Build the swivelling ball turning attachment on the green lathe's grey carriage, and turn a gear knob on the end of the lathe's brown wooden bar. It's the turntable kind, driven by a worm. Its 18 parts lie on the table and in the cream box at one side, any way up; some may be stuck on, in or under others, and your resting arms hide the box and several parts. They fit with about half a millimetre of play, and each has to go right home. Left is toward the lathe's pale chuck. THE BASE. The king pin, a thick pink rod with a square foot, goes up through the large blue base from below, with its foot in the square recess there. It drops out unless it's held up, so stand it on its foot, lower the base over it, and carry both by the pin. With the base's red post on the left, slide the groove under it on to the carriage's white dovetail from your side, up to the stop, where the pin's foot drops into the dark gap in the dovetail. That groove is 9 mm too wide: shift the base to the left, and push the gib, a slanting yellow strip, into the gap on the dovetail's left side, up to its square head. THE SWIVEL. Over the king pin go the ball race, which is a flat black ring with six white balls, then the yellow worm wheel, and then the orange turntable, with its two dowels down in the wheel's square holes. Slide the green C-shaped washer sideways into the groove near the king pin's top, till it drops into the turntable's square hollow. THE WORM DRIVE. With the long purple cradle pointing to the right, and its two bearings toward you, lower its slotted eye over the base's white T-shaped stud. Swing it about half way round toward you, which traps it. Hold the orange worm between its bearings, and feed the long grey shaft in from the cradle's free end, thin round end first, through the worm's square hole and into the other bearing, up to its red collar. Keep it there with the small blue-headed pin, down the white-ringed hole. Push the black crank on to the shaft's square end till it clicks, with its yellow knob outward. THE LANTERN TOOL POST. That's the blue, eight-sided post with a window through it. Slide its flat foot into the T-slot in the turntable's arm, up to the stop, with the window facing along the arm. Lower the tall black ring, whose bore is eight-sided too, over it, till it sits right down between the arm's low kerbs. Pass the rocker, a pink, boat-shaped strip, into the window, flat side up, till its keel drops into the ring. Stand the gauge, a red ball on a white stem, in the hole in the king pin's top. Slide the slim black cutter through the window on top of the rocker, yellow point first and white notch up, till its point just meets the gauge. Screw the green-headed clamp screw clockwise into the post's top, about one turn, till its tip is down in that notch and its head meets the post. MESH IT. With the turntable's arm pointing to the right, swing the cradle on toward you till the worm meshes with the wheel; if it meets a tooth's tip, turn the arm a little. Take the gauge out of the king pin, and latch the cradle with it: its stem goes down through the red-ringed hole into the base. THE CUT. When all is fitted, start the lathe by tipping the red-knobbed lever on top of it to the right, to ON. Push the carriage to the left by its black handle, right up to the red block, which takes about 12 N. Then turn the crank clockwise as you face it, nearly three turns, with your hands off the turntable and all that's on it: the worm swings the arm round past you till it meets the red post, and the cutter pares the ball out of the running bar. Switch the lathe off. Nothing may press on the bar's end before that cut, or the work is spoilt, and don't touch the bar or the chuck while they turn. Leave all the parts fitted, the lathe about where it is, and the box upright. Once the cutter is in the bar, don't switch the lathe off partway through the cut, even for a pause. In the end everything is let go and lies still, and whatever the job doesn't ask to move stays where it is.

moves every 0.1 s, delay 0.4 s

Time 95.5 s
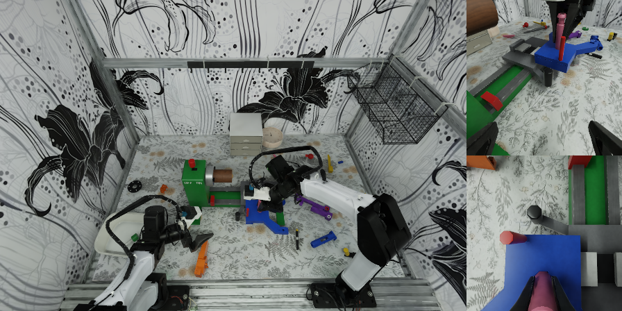C550 R524696350453588500501500600020 L474695333583536543546501411095

R498499499
hold
hold
hold
hold
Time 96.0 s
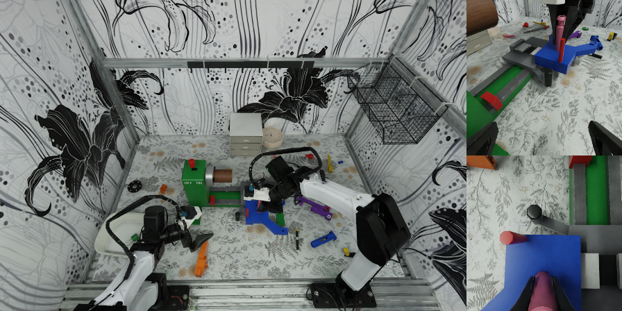C550 R524697350452588500501501600020 L474695333583536543546501411095

R500500502
R500500504
R500500505
R500499507
R500498509
R500498510
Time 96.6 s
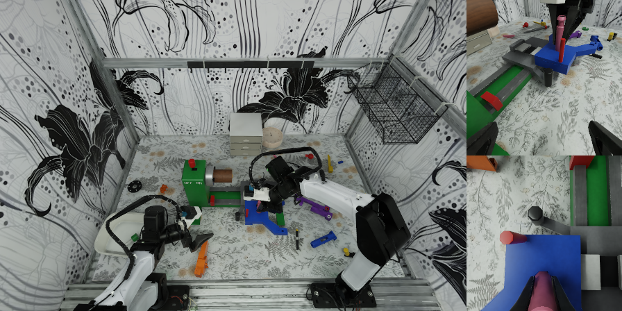C550 R524697350452588499501501600020 L474695333583536543546501411095

R500499510
R501499509
R501499509502499498490
R502499510503499498490
R502498510503499498490
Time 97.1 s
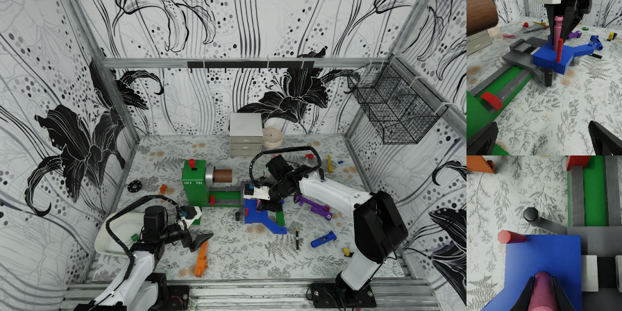C550 R524698351451587499502502600020 L474695333583536543546501411095

R502498511503499498490
R502498512503499498490
R503497512503499498490
R502497512503499498490
R502498512503498498490
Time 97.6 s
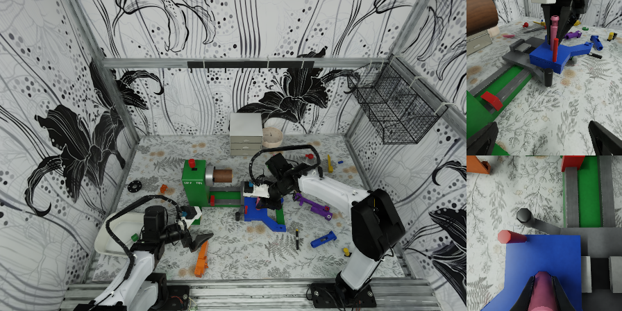C550 R523698353451587499502502600020 L474695333583536543546501411095

R501498511503498498490
R501497511502498498490
R501498511502499498490
R501497511502499498490
R501498511502499498490
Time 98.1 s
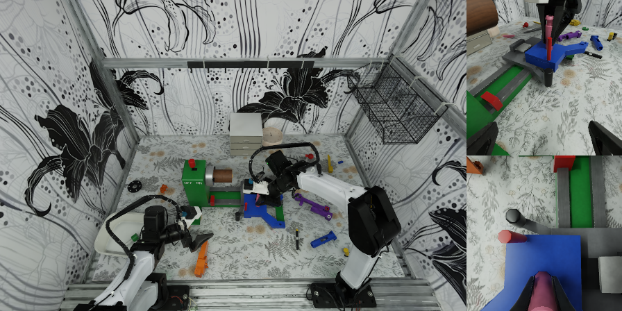C550 R523698357450587500502501600020 L474695333583536543546501411095

R500498512502499498490
R500498512503499498490
R499498514503499498490
R499498517504499499490
R498498518505499499490
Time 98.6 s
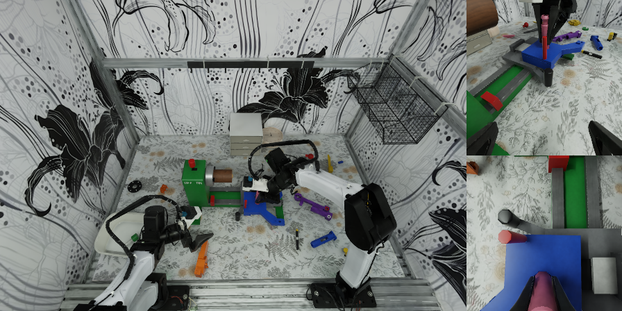C550 R523698359451587499502502600020 L474695333583536543546501411095

R500500500500500500490
hold
hold
hold
R500500500500497500490
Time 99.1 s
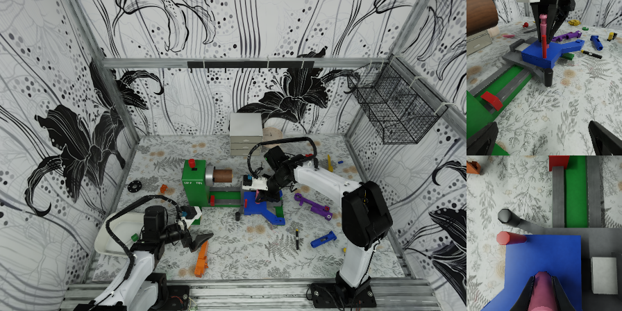C550 R523697360452588497501504600020 L474695333583536543546501411095

R500500501500494500490
R500500503500497500490
R500500504500501500490
R500500506500505499490
R500500507500507499490
R500500508501504499490
R500501509501500499490
R500500510501497499490
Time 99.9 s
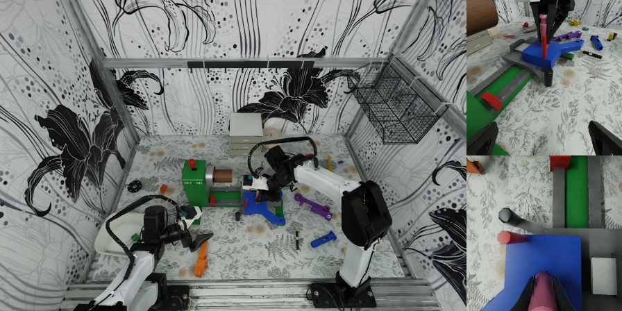C550 R523697360452587496500505600020 L474695333583536543546501411095

R500500511501494499490
R500500512501498500490
R499501511502502500490
R499501512503505500490
R499501513504508500490
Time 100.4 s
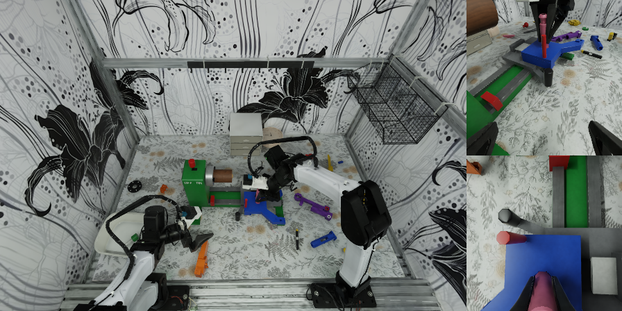C550 R523697360452587495501505600020 L474695333583536543546501411095

R499501514504505500490
R499501514504501500490
R499501515503500499490
R499501515503501499490
R499501515504501500490
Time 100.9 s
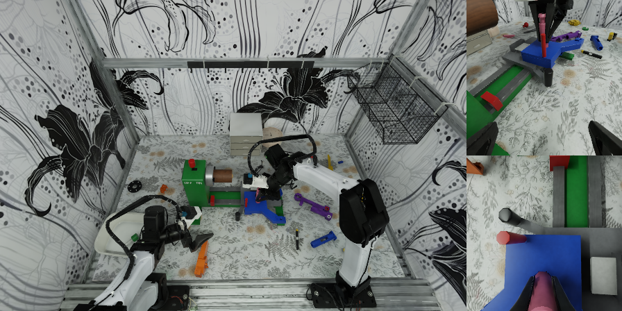C550 R524697361452587493500507600020 L474695333583536543546501411095

R499501516504501500490
R499501516504501500490
R499501516504501500490
R500500500500500500490
hold
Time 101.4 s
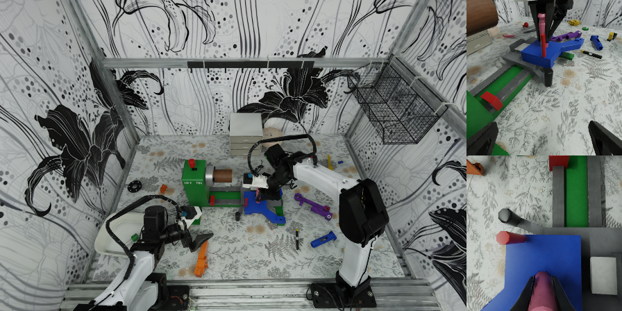C550 R523697361452587493500508600020 L474695333583536543546501411095

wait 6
R500500504
R500500507501500500490
R500500508
R499500511502500500490
R499500514
R499500516503500500490
R499500518504500500490
R498500521506500500490
R498500523506500500490
R498500525507501500490
R497500528508501500490
R497500529509501500490
R497500532510501500490
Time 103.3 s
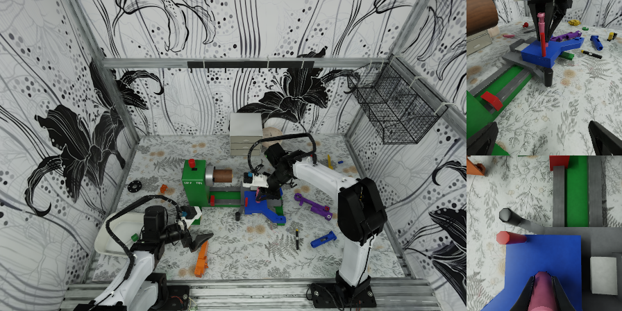C550 R524697361452587491500510600020 L474695333583536543546501411095

R496500535512501500490
R496500537512501500490
R496500539513501500490
R500500500500500500490
hold
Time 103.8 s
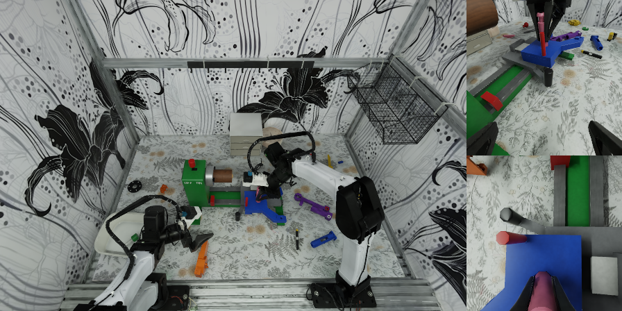C550 R524697361452587489499512599020 L474695333583536543546501411095

hold
hold
hold
R500501502500497500490
R500501503500495500490
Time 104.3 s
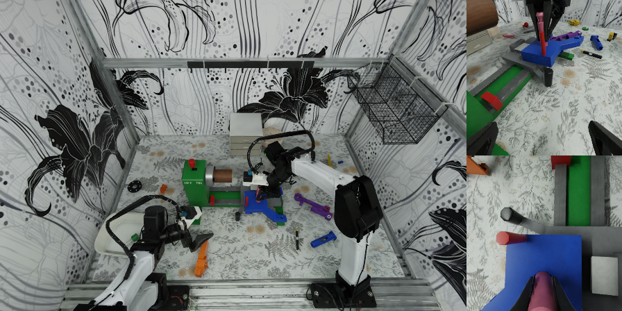C550 R524697361453587487498513599020 L474695333583536543546501411095

R500500505500498500490
R500500506500501500490
R500501508501504500490
R500501509501507500490
R500501511501504500490
R500501512501501500490
R500501513501498500490
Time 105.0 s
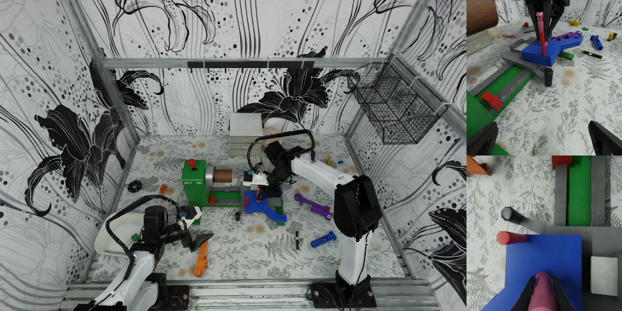C550 R524697362453587487498514599020 L474695333583536543546501411095

R500501514501495500490
R499501514502498500490
R499502515503502500490
R499502515505505500490
R499502516505508500490
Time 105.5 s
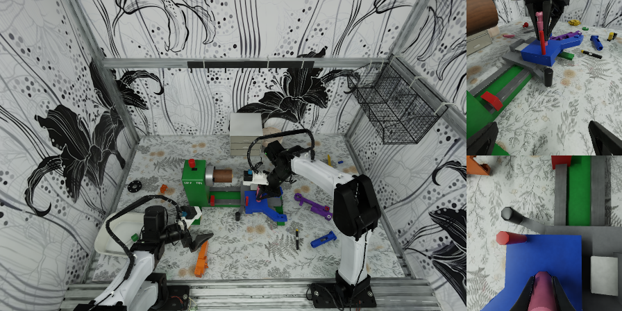C550 R524696362453587485498516599020 L474695333583536543546501411095

R499502517505505500490
R499502518504502500490
R499502519504501500490
R499501520504501500490
R499502520505502500490
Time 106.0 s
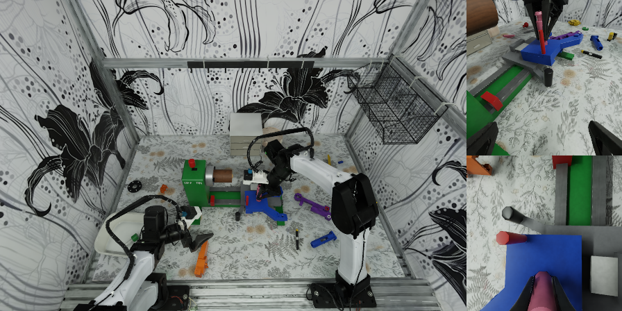C550 R524696362453587484497517599020 L474695333583536543546501411095

R499501520505502500490
R499501521505502501490
R499502521506502501490
R500500500500500500490
hold
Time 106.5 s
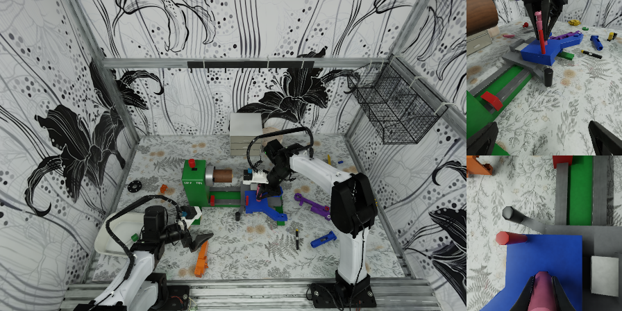C550 R524696362454587483497518598020 L474695333583536543546501411095

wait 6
R500501504502500500490
R499501507503501500490
R499501508503501500490
R499501511505501500490
R498501514506501500490
R498501515506501500490
R498501518508502501490
R498501521509502501490
R497501522510502501490
R497501525511502501490
R497501528512502501490
R496501528513502501490
R496501531514503501490
R496501534516503501490
R495501535516503501490
R495501538517503501490
R495502541519503501490
R494501542519504501490
R494501545520504502490
R494502548522504502490
R494501549522504502490
R494502549522504502490
R494501548522504502490
R493501549522504502490
R494502549522504501490
R494501549522504501490
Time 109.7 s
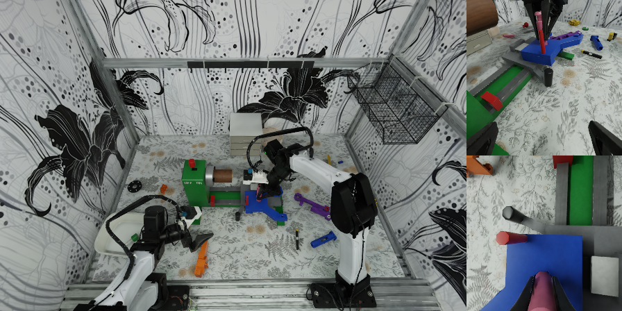C550 R524696362454587483497518598020 L474695333583536543546501411095

R494502549522504501490
R493501548522504502490
R493501548522504502490
R494502541522504502490
R495502533522504501490
R496502526522504501490
R497502516519503500490
R498500510514502499490
R500499501509501497490
R501499495507500496490
R502499491506500496490
R502499491505500496490
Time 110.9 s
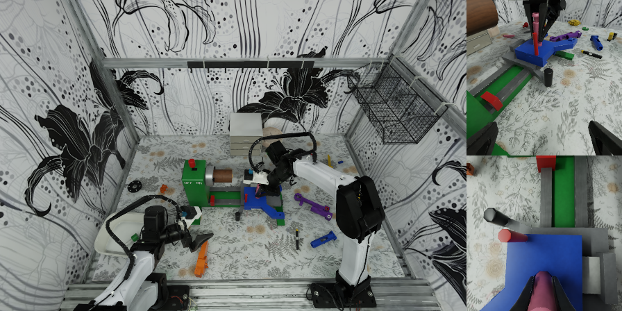C550 R524698366450586496500505600020 L474695333583536543546501411095

R502499489503500496490
R502499486501499496490
R503500483500499496490
R503500481500499496490
R503500478499499496490
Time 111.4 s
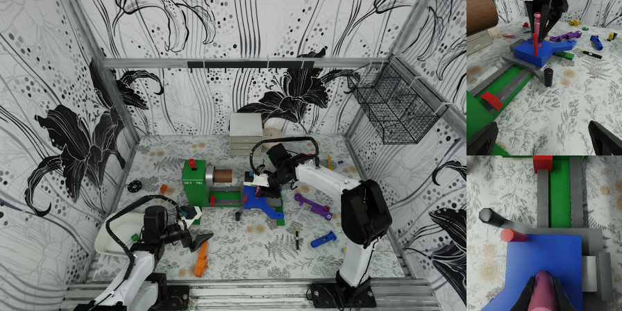C550 R524698365449586503502498600020 L474695333583536543546501411095

R503500479498499495490
R503500483498499495490
R503500486498499495490
R503500487498499496490
R503500486498499496490
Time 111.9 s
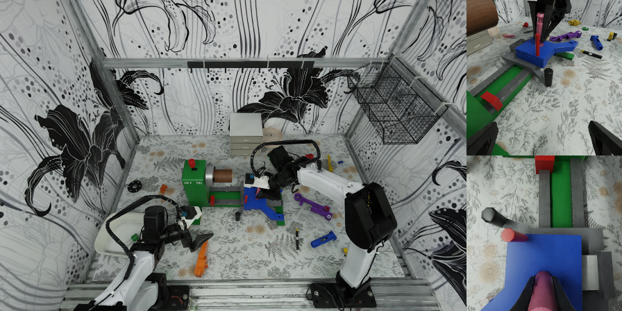C550 R524697364449586505502495600020 L474695333583536543546501411095

R503500486498499496490
R503500488498499496490
R503499492498500497490
R503499497
R503499500
R502498501
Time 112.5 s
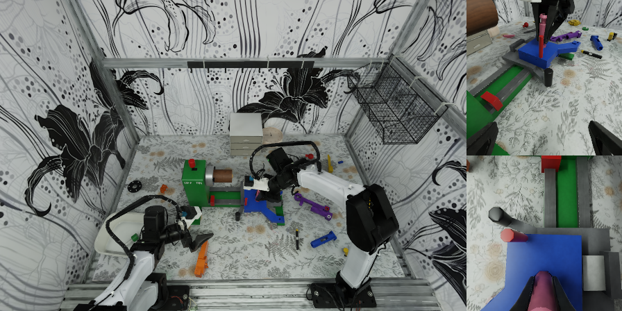C550 R524698361450587504501496600020 L474695333583536543546501411095

R501498502
R500498503
R500498503
R500498503
R500498503
